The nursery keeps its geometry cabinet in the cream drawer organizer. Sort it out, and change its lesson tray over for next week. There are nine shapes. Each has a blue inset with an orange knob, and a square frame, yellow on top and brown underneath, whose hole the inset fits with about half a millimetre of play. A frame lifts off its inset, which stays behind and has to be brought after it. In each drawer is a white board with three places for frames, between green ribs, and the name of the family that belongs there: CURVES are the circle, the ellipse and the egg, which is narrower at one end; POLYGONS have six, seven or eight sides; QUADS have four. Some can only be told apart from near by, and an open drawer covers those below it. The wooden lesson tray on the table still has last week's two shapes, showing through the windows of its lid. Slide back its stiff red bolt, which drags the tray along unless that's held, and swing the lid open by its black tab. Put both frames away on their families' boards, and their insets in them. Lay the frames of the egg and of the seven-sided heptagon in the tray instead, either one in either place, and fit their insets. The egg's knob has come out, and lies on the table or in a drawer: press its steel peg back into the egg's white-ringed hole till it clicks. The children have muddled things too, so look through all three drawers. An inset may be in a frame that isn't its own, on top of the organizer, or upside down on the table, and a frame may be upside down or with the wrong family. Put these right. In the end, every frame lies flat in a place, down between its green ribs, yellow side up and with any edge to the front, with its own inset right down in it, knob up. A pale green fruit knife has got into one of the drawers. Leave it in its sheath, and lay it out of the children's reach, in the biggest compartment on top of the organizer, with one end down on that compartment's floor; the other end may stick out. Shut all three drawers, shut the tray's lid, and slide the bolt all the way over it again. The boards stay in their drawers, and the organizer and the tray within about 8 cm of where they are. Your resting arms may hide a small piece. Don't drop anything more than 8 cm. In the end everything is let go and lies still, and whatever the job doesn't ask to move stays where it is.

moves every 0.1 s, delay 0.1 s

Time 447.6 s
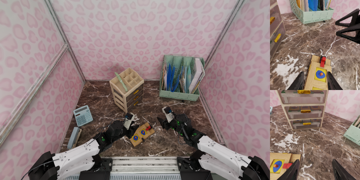C550 R542684348450543575582496557065 L500684333570543558569481430043

hold
hold
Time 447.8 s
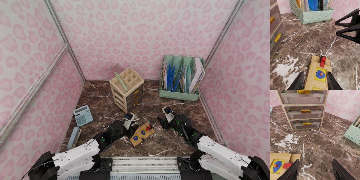C550 R542684348450543575582496557065 L500684333570543558569481430043

done
